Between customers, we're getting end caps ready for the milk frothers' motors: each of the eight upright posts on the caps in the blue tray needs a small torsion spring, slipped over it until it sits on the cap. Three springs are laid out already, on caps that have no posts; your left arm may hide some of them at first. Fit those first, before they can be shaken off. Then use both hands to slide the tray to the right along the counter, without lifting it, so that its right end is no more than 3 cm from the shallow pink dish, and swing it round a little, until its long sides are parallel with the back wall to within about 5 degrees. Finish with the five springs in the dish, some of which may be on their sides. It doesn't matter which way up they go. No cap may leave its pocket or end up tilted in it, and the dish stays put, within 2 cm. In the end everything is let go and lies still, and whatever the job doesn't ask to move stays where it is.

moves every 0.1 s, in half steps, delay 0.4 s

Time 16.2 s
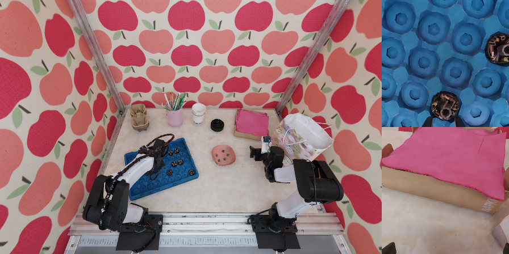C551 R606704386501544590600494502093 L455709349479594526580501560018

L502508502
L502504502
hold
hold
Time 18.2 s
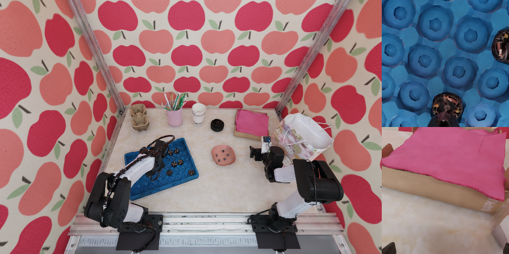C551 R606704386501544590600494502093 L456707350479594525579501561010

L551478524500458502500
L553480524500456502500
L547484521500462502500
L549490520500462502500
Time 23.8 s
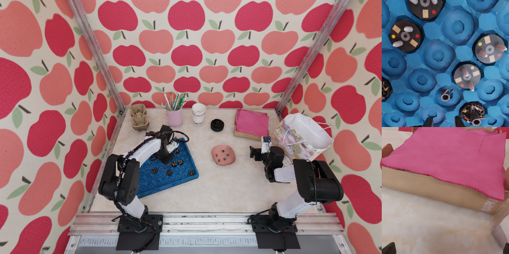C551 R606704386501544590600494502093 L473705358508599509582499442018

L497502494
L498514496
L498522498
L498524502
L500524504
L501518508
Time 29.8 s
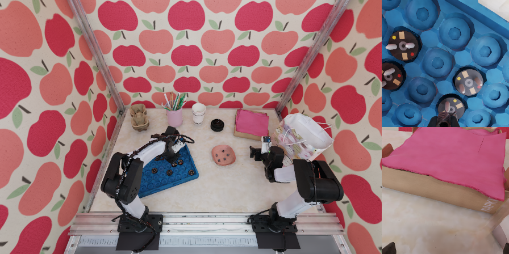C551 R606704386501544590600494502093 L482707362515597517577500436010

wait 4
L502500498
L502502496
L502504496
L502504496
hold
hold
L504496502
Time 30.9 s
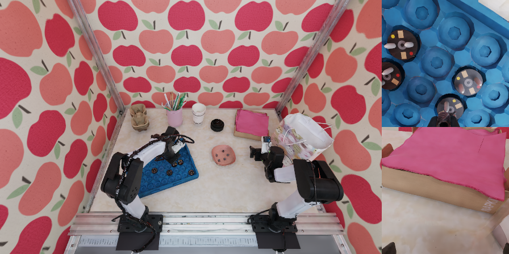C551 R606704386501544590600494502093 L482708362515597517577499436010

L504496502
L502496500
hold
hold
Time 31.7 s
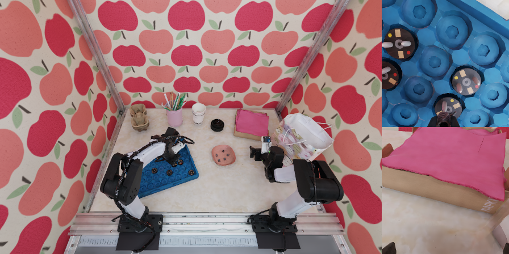C551 R606704386501544590600494502093 L482708361515597518577499436010

L500502500
L500504500
L500506500
L500506500
L500506500
L500506502
L500508502
L500510502
L498510500
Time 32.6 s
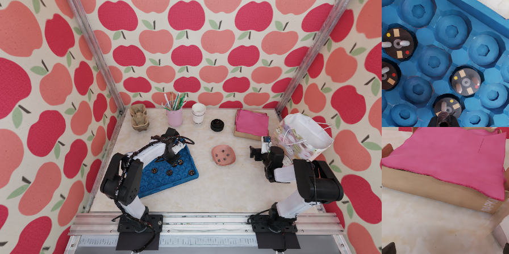C551 R606704386501544590600494502093 L482708361515597518577500436010

L498510500
L498508500
L498506500
L498506500
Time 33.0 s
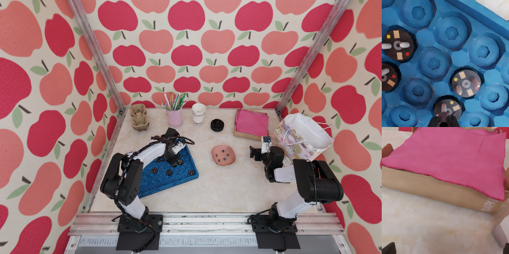C551 R606704386501544590600494502093 L482708361516597518577500436010

L498506500
L498506500
L498506500
L498506500
L498506500
L498506500
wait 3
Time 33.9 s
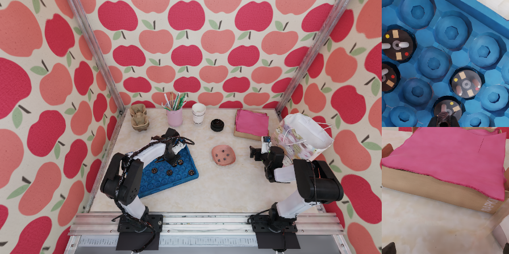C551 R606704386501544590600494502093 L482709361516597518577500436010

hold
L500502500
L500506500
L500510498
L500512498
L500514498
L500512500
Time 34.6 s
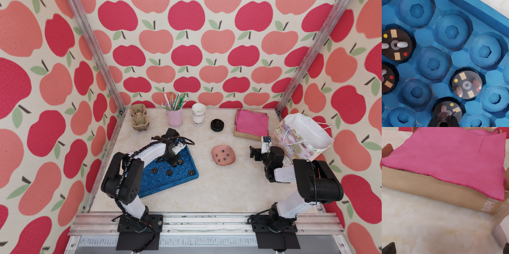C551 R606704386501544590600494502093 L482709361516597518577500436010

L500508500
L500504500
L500502500500500500507
L500502498498500500507
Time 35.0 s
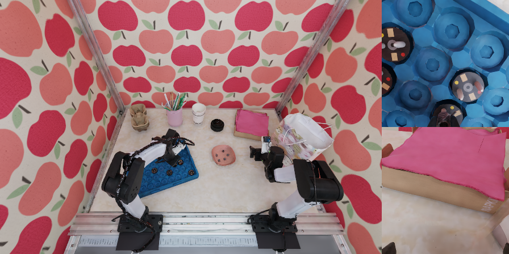C551 R606704386501544590600494502093 L482711361515597518577499436010

L500502498498500500505
hold
hold
hold
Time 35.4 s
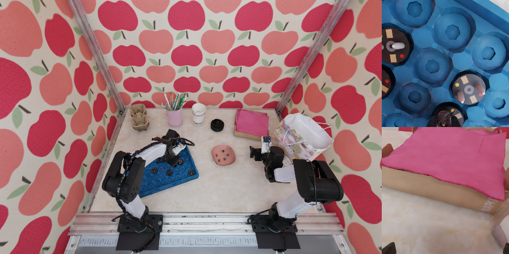C551 R606704386501544590600494502093 L482712361516597518577500436014

L500490498
L500482498
L500458498
L500432502
L500432502506514497506
L499442494507530495506
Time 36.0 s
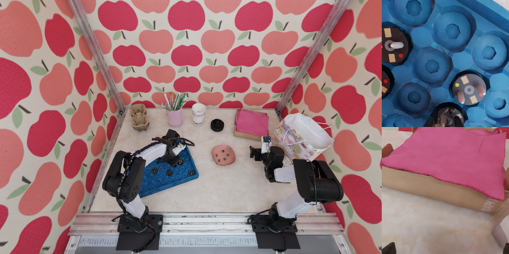C551 R606704386501544590600494502093 L482712361515597517577499436016

L493460477505544493500
L490470469505552491500
L489476463505556491500
L490482455505558491500
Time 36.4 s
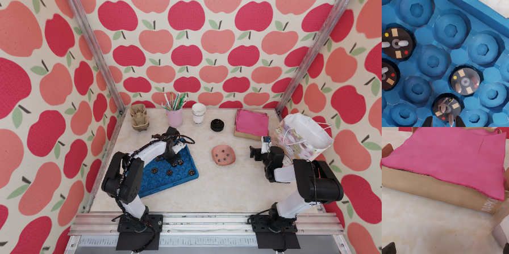C551 R606704386501544590600494502093 L482706360515598516574499433022

L492486453505560491500
L492490455505560489500
L492492455505560489500
L495494456505558489500
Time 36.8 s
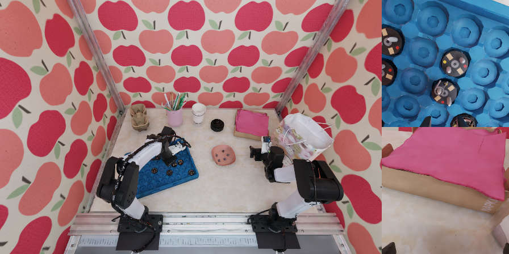C551 R606704386501544590600494502093 L480704357521597513557499418022

L498492466503546490500
L500490470503546490500
L501490472503550490500
L501496476503540490500
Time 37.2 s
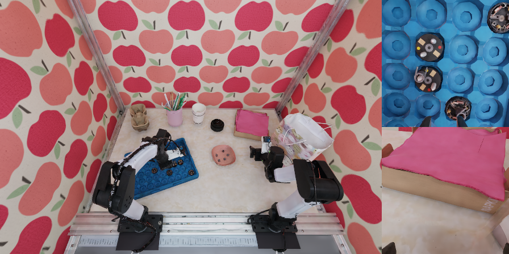C551 R606704386501544590600494502093 L478705352526596508537498407022

L502502480501526492500
L500508486499516492500
L501510490499510492500
L501510494499506492500
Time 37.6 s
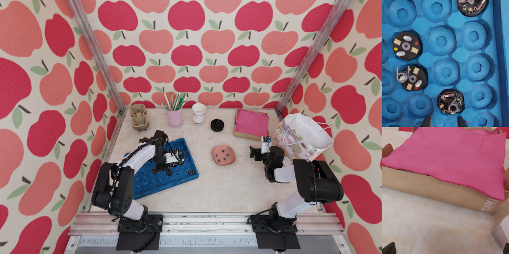C551 R606704386501544590600494502093 L477705348529596503515499401022

L503508496499504492500
L505504495499504494500
L506500497499504494500
L505498495499504494500
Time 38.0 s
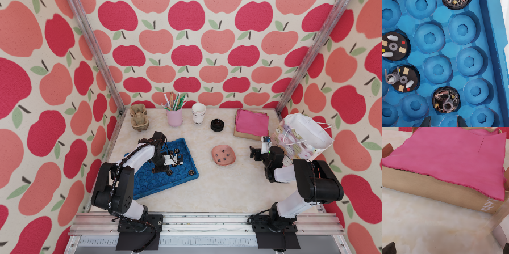C551 R606704386501544590600494502093 L476707347530595502510499401022

L505498493499504494500
L505498493499502494500
L505498495499502494500
L504498498
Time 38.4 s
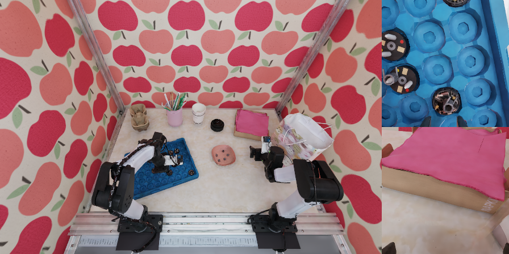C551 R606704386501544590600494502093 L476708347530595502510499400022

L502496500
hold
hold
hold
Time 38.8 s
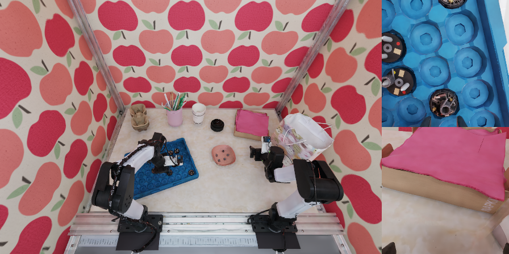C551 R606704386501544590600494502093 L476708347532595501509498400022

hold
L498506498
L498514498
L498522498
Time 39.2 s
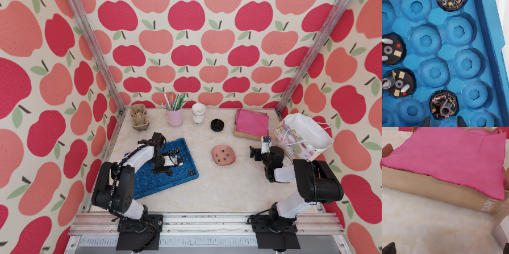C551 R606704386501544590600494502093 L476708347533594501508498400022

L498526502
L501524506
L501520506
L501514508
L500510504
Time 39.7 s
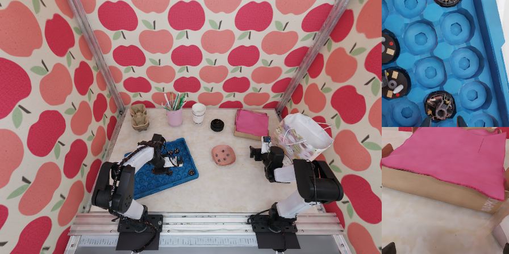C551 R606704386501544590600494502093 L476710345533594501508498400022

L500508504
L500508502
L500508500
L500506500
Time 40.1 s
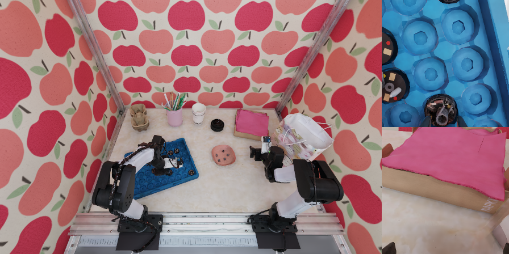C551 R606704386501544590600494502093 L476712346533594502508499400022

L500504500498500500485
L500502500498500500485
L500502500498500500493
hold
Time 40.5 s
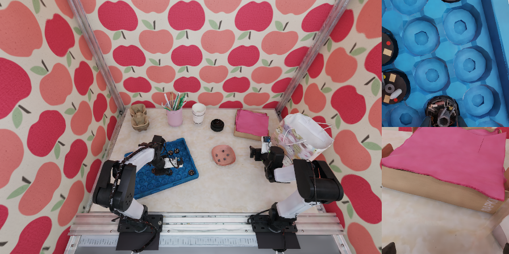C551 R606704386501544590600494502093 L476712346533594502508499400022

hold
hold
L500492500
L500482500
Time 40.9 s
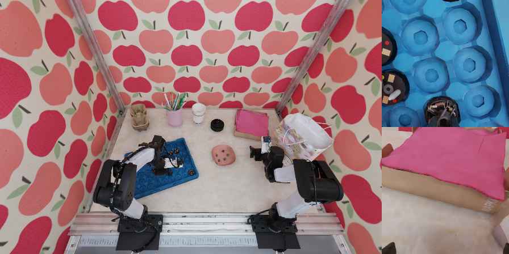C551 R606704386501544590600494502093 L476713346533594501508498400010

L500454500
L500428502
L501428526504492500500
L501438544504484500500
L502456564502478500500
L503470578500476502500
L502478580498476502500
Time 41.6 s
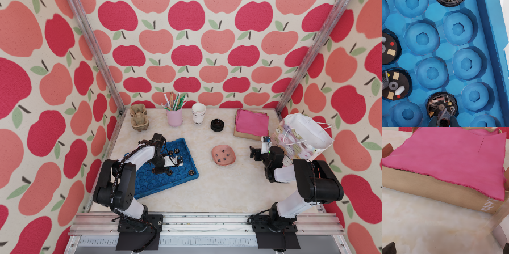C551 R606704386501544590600494502093 L476708347533594499508496400010

L500486583500476502500
L498488581500476502500
L497492577502478504500
L497492557502482504500
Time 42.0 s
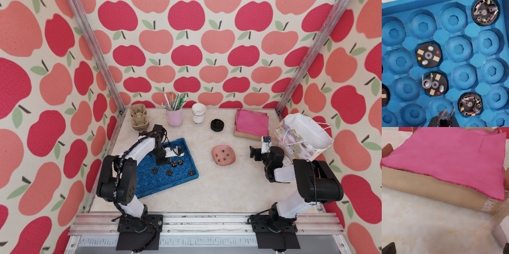C551 R606704386501544590600494502093 L478703359534594503516498401010

L496492549502482504500
L495492545504480503500
L494492547504480503500
L493492543504482503500
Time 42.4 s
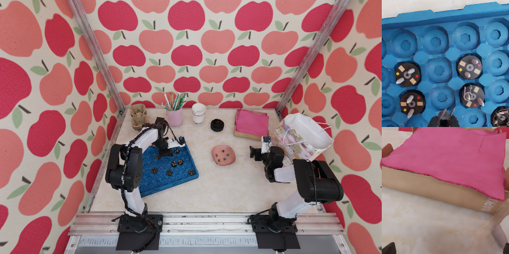C551 R606704386501544590600494502093 L479704370533594505525496403010

L494490537506486503500
L491492529506490503500
L491496521506492503500
L488502520506492503500
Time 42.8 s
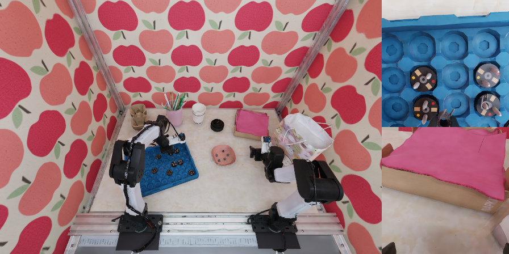C551 R606704386501544590600494502093 L479704374533594505530495405010

L488504520508494503500
L488506516506494503500
L489506511504494503500
L491506507502496504500
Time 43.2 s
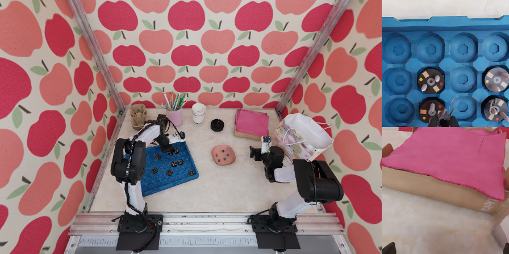C551 R606704386501544590600494502093 L479705376532594506533495406010

L491504505502496504500
L490502503502496504500
L490500503502496504500
L490500503502496504500
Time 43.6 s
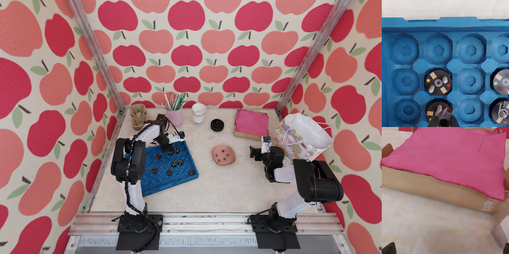C551 R606704386501544590600494502093 L479706378533594508534497406010

L492500503
L494498503
L498496502
L500494502
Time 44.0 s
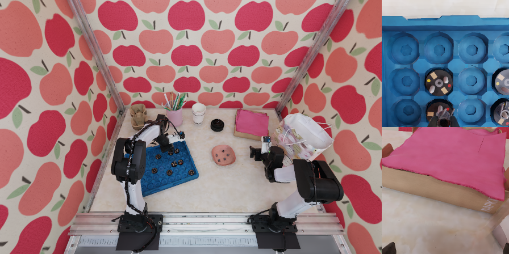C551 R606704386501544590600494502093 L478707378532594508534497406010

L500494502
L500494502
L502494500
L502494500
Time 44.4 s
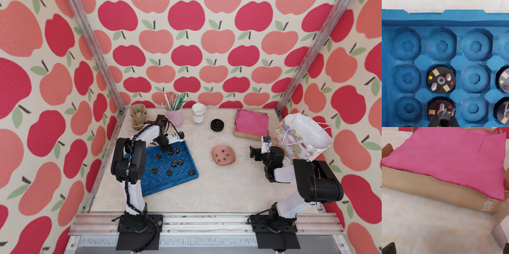C551 R606704386501544590600494502093 L477707378531595509535497406010

L500494500
L500494500
L500498502
L498500502
L498502502
L498504500
L498506500
L500506500
L500506502
L500506502
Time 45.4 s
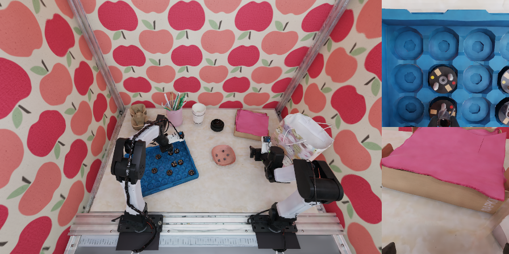C551 R606704386501544590600494502093 L477707378531595509536498407010

L500508500
L500510500
L500508498
L500506500
